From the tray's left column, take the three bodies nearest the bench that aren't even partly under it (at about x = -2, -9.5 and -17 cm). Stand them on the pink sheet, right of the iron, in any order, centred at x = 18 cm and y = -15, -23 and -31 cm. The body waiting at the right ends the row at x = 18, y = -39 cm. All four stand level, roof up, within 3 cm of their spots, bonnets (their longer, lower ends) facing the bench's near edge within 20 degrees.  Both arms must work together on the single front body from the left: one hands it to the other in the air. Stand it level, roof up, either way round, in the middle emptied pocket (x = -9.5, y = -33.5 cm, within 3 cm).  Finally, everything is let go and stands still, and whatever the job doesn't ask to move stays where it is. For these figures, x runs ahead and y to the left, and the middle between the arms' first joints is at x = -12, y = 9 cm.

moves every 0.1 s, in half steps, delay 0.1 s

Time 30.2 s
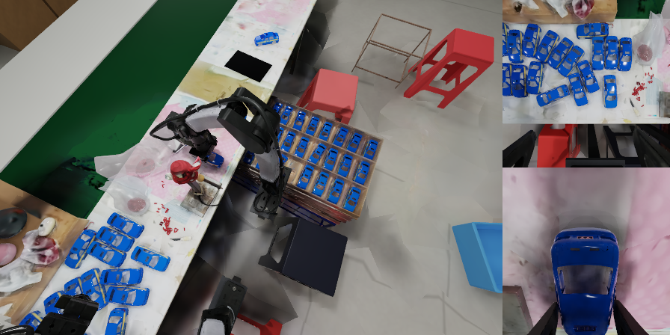C569 R456697340502600497538502593050 L410624217455588517538501593092

hold
R500498500501502502515
R500498500501502502515
R498498501501502502511
hold
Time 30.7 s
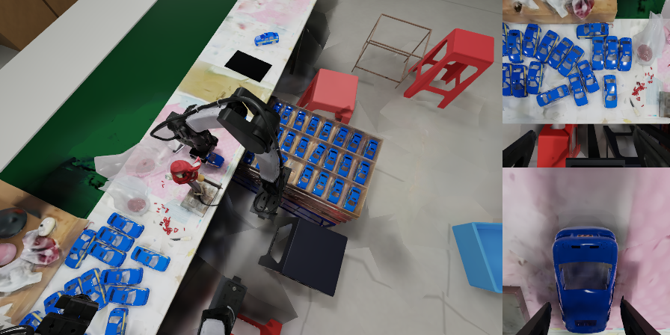C569 R456697340502600497538502593064 L410624217455588517538501593092

R498496501
hold
R498470501
R501442502
R503400507501504504500
R496366517504508509500
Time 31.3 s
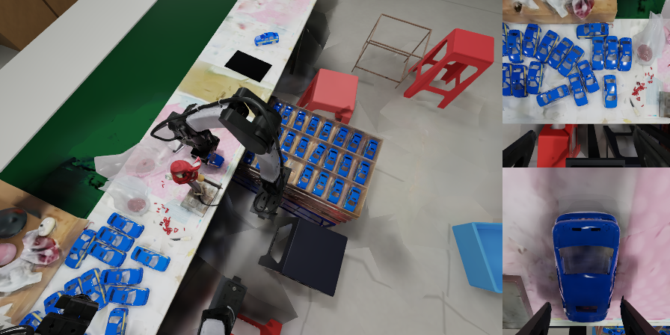C569 R459692338507600495538502593064 L410624217455588517538501593092

R517394528507520512500
R541438533507532512500
R561472530502536506500
R581496520497538499500
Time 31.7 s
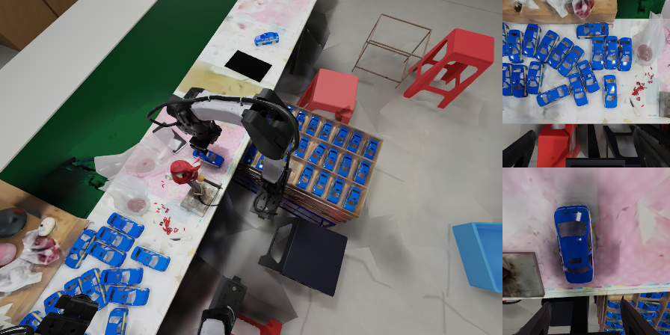C569 R464678342500600499548501588064 L410624217455588517538501593092

R586506517497538499500
R582508517497536499500
R580506518498536501500
R582506517498538501500
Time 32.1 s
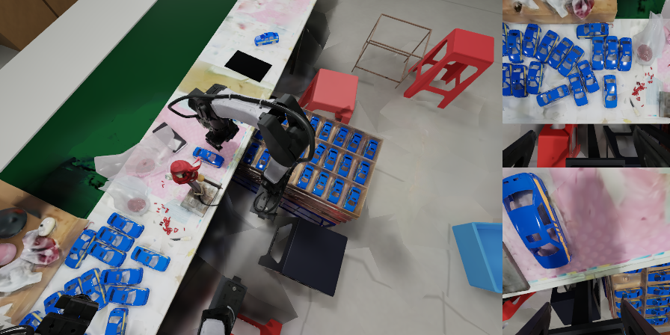C569 R478680345501600497564501577064 L410624217455588517538501593092

R578506517498536501500
R576506517500536500500
R578510517500534500500
R576510517500532500500
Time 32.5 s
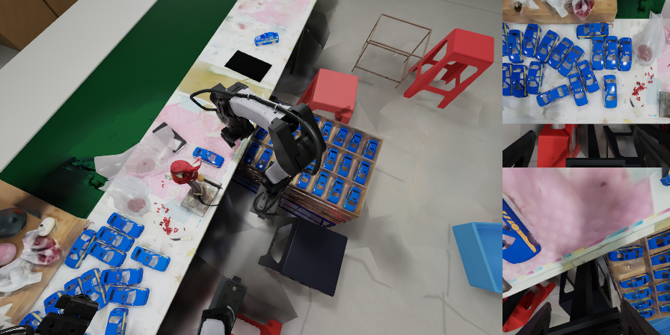C569 R492681348501600497579501561064 L410624217455588517538501593092

R576508519501532502500
R579510520501530502500
R576510517501528502500
R573514516500528500500
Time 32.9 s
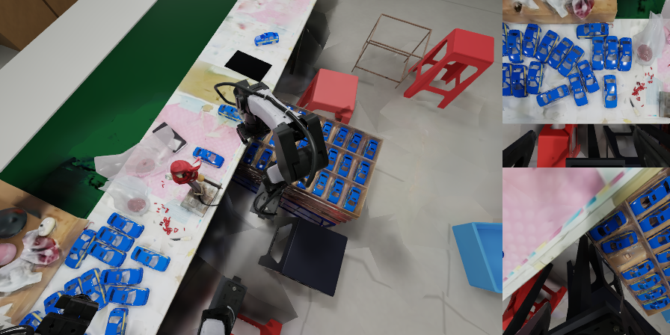C569 R506683351500600497590501543064 L410624217455588517538501593092

R575518516498530501500
R565518513498526501500
R562530510498528501500
R563542507498532501500
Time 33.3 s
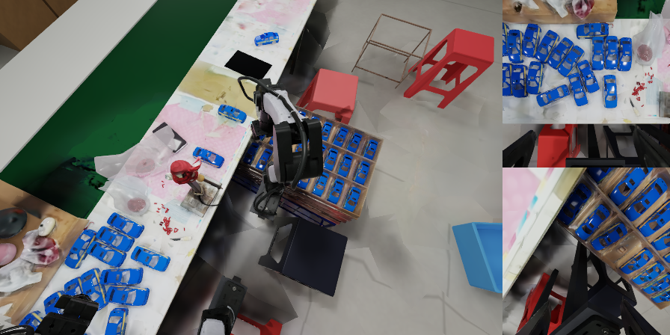C569 R517686355499600500597501525064 L410624217455588517538501593092

R549538500494526500500
R543548496492528501500
R543560500494534502500
R535554495494530502500
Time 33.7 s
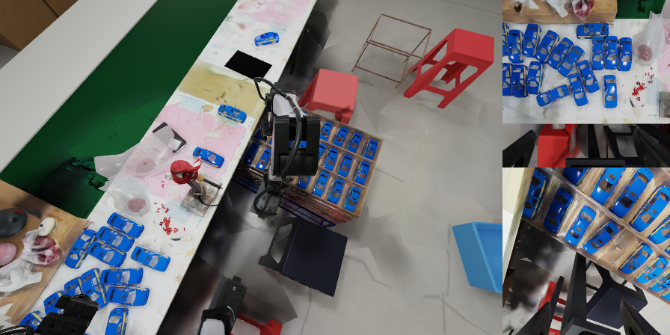C569 R525694356499600501600501508064 L410624217455588517538501593092

R527560487493532503500
R523568493494536502500
R521566487493536503500
R514570481491538504500
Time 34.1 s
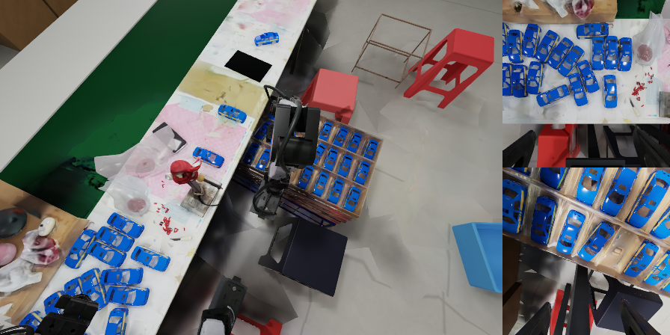C569 R530704356499600500600501492064 L410624217455588517538501593092

R513576484494540502500
R510578481493540503500
R510580477491542504500
R512582480493544503500
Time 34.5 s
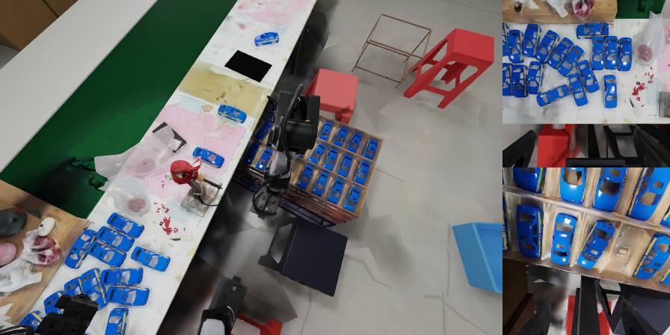C569 R532716356499600502597502475064 L410624217455588517538501593092

R509578479491542504500
R508576476491540504500
R509570479493538503500
R508562477493536503500
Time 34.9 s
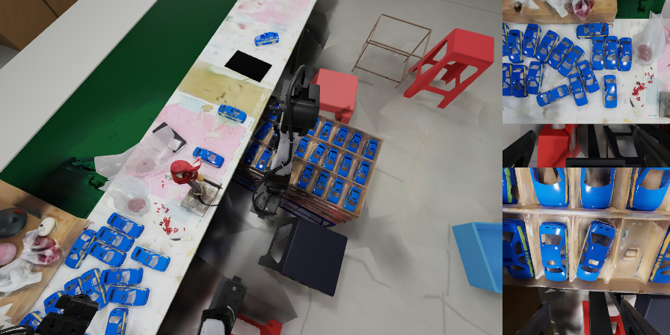C569 R533729355499600502590502457064 L410624217455588517538501593092

R506552478493530503500
R503536481493522503500
R504530483493520503500
R504528488494518502500
